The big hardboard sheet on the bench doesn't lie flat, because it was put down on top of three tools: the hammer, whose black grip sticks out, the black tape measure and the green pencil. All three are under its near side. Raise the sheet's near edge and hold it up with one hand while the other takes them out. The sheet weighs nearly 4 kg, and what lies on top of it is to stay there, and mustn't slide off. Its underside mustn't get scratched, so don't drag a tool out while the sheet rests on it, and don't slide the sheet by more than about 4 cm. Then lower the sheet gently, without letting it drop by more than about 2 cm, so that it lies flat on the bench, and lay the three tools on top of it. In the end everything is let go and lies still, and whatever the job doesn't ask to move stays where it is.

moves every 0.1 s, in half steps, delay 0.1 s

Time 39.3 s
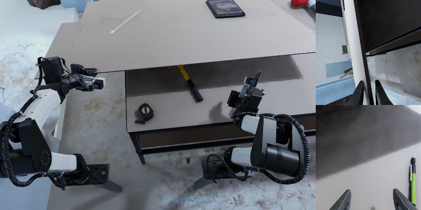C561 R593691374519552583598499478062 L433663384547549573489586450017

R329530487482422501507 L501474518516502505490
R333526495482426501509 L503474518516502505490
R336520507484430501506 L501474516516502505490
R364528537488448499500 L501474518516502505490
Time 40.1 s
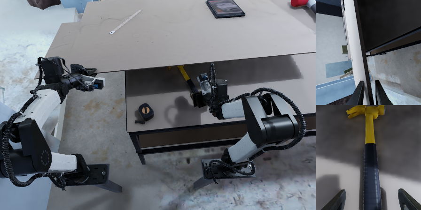C561 R548703382470564571592500539075 L433663384547549573489586450017

R486498537510502501500 L501474518516502505490
R491476526512502503500 L501474516516502505490
R493476520510502503500 L501474516516502505490
R497484516506502502500 L501474518516502505490
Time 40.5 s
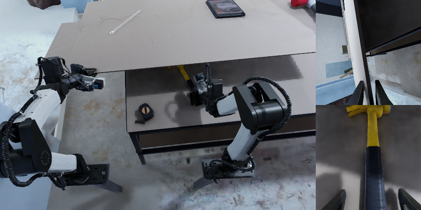C561 R546706385469563572592500540075 L433663384547549573489586450017

R497488512 L501474518516502505490
R499490510 L503474516516502505490
R498494506 L501474516516502505490
L501474518516502505490
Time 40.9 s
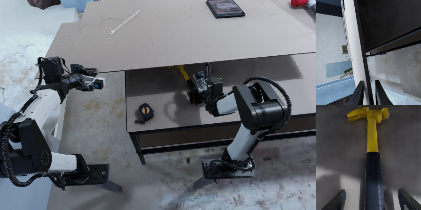C561 R546704387469561573592500540075 L433663384547549573489586450017

L503474516516502505490
L501474518516502505490
L501474518516502505490
L503474516516502505490
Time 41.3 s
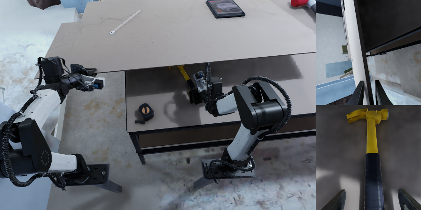C561 R546704387469561573592500539075 L433663384547549573489586450017

R491512524 L503474516516502505490
R483522549 L501474516516502505490
R475528565 L501474518516502505490
R475528563 L501474518516502505490
R479520553 L503474516516502505490
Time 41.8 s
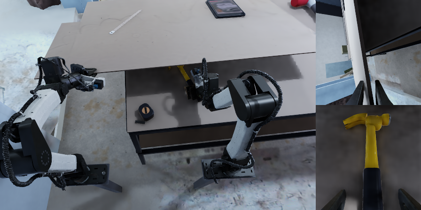C561 R543706395469560574592500539075 L433663384547549573489586450017

R480516547 L503474516516502505490
R489516523494500498479 L501474516516502505490
R498520502490500499479 L501474516516502505490
R505528486488502497489 L503474516516502505490
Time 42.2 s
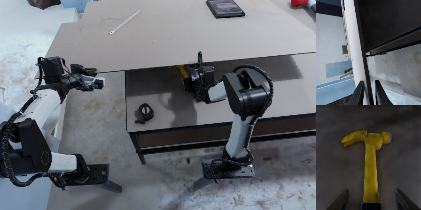C561 R539703405468556577592499540061 L433663384547549573489586450017

R505530482486502497500 L501474518516502505490
R505530484488500497500 L501474518516502505490
R505530482488500497500 L501474518516502505490
R505530484488500497500 L501474516516502505490
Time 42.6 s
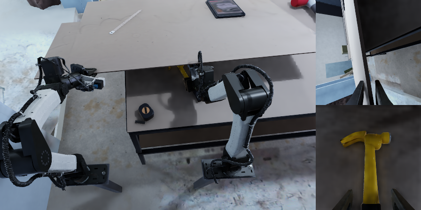C561 R539703405468556577592499539055 L433663384547549573489586450017

R505530484488500497500 L501474516516502505490
R505528484488500497500 L501474518516502505490
R503524486490500499500 L503474516516502505490
R503518490492500498500 L503474516516502505490
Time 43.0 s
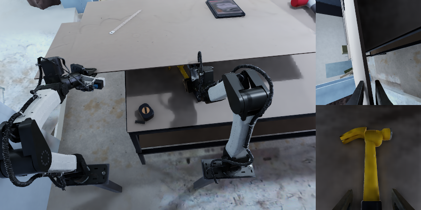C561 R539705404469558575592499539055 L433663384547549573489586450017

R502512494 L501474516516502505490
R502506496 L501474516516502505490
L503474516516502505490
L503474516516502505490
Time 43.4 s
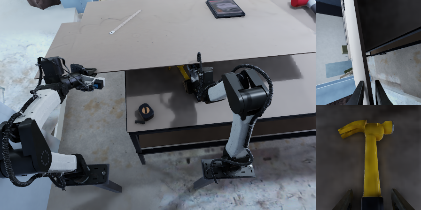C561 R540707403469561573592500539055 L433663384547549573489586450017

L501474516516502505490
R500500500502500500460 L501474518516502505490
R500500500502500500460 L503474516516502505490
R500500500502500500464 L501474516516502505490
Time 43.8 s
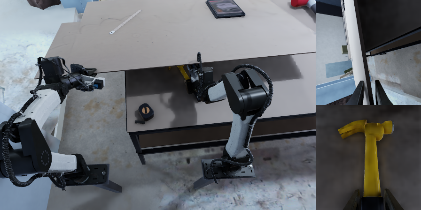C561 R540707403469561573592500539032 L433663384547549573489586450017

R500500500502500500472 L501474516516502505490
R500500500502500500472 L501474516516502505490
R500500500502500500472 L501474516516502505490
R501488480 L501474518516502505490
R502474460 L501474516516502505490
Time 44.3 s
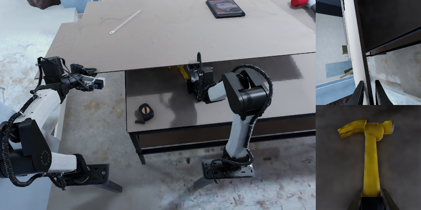C561 R540707403469561573592500539028 L433663384547549573489586450017

R502466420 L503474516516502505490
R498460386 L501474518516502505490
R491454372 L501474516516502505490
R486448377506500504490 L501474516516502505490
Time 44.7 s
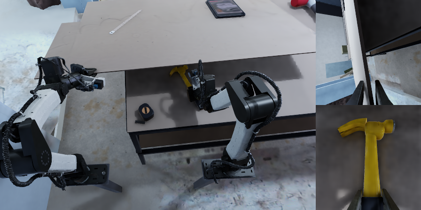C561 R541707388471563572592499539029 L433663384547549573489586450017

R484442393510506505490 L503474516516502505490
R483438407512510507490 L503474516516502505490
R486434425516518509490 L501474516516502505490
R491430434518522509490 L501474516516502505490
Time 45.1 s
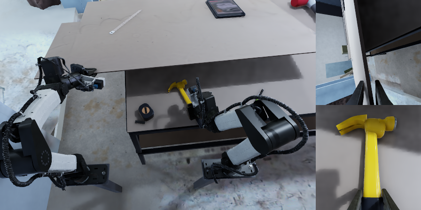C561 R538707364471568567591499541028 L433663384547549573489586450017

R493426444520526509490 L503474516516502505490
R495422450523530511490 L501474518516502505490
R500416458523532511490 L501474516516502505490
R506416458521534511490 L501474516516502505490
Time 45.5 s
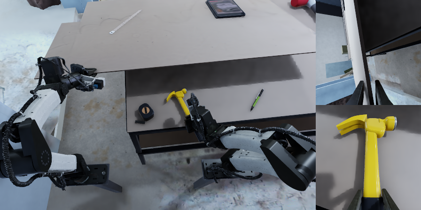C561 R535702349473567569592497538028 L433663384547549573489586450017

R512416459516534509490 L501474516516502505490
R514412463516536509490 L501474516516502505490
R513416489516532509490 L503474516516502505490
R511420515519530513490 L501474516516502505490
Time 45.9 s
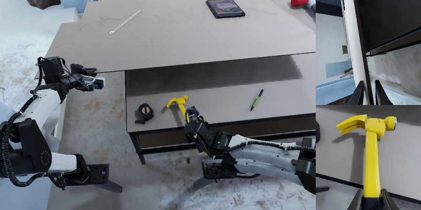C561 R535698337478568570594495534028 L433663384547549573489586450017

R510430532521526515490 L501474516516502505490
R504434532521522515490 L501476516516502505490
R496432532523518517490 L503474516516502505490
R492430532523516517490 L503474516516502505490
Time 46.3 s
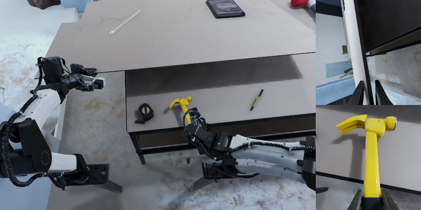C561 R537697335483568571596494529028 L433663384547549573489586450017

R490434531521512515490 L501474516516502505490
R493450524517508511490 L501474516516502505490
R499476514510506505490 L501476516516502505490
R502494506 L501474516516502505490
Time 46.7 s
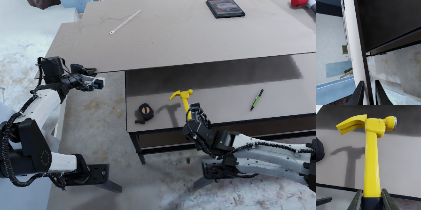C561 R536689339482561577597499523028 L433663384547549573489586450017

L501474518516502505490
L501474516516502505490
R496502500 L501474516516502505490
R496502500 L503474516516502505490
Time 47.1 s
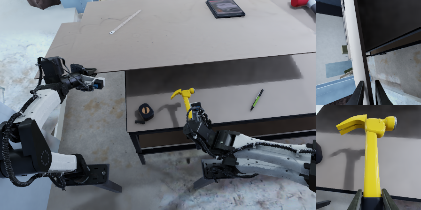C561 R536688340484560578598498522028 L433663384547549573489586450017

R496502500 L501474516516502505490
R496502498 L501474516516502505490
R496504498 L503476516516502505490
R498504498 L501476516516502505490
R500504498 L501474516516502505490
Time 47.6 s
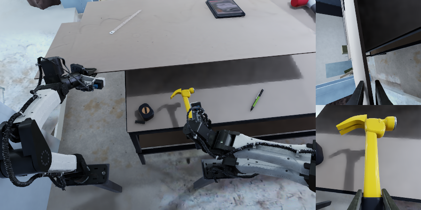C561 R536688340483559579598499522028 L433663384547549573489586450017

R500506498 L501474516516502505490
R502506498 L501476516516502505490
R502506498 L503504510518502505490
R502506498 L504532502520502505490
R500506498 L504532502520502505490
R502506498 L504558496520502507490
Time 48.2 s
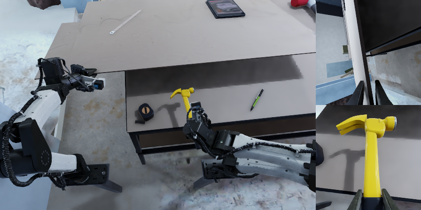C561 R536688340483559579598499522028 L433665384547548574489587451017

R502506498 L504572494520502507490
R502504498 L504580492520502507490
L502594492518502509490
L502604492516500509490
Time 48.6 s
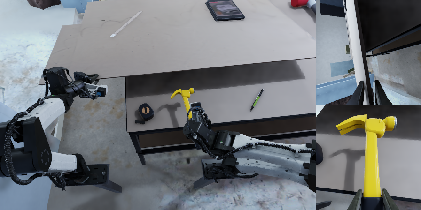C561 R536689340483560579598499522028 L434672382547544577489589456016

L502602492516500509490
L501606490514500509490
L501612486514500509490
L501600484513500509490
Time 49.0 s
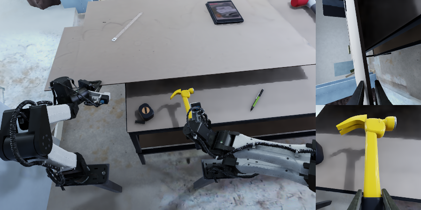C561 R536689340483560578598499522028 L434684382548540579488591461016

L501602478513500511490
L501596474513498511490
L501588474513498511490
L500578470511498511490
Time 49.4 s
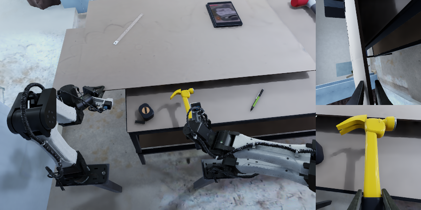C561 R536689340483560578597499522028 L434696383548537579488593465017

L500566468509496512490
L500558466509496512490
L500552464507496512490
L500546464507496512490
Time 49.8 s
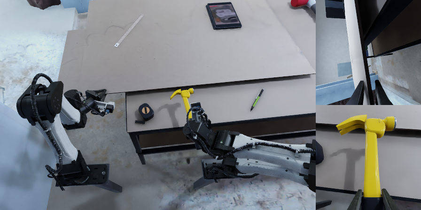C561 R536689340483560578597499522028 L435703383549535580488594467017

L500544462505496512490
L500544462505496512490
L500544462505496512490
L500538464503496512490
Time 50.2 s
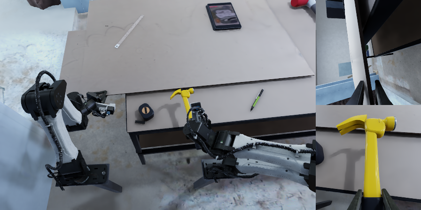C561 R536689340483560578598499522028 L435706383549533581487594469017

L498536464503496512490
L498536464503496512490
L500534464503496512490
L500532464503496512490
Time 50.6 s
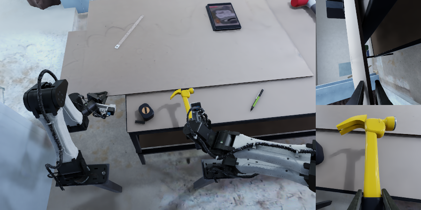C561 R536689340483560578598499522028 L435708383549533581488594469017

L498526464505496514490
L498524464505496514490
L498524464505496514490
L498524464505496514490
L498520466505496514490
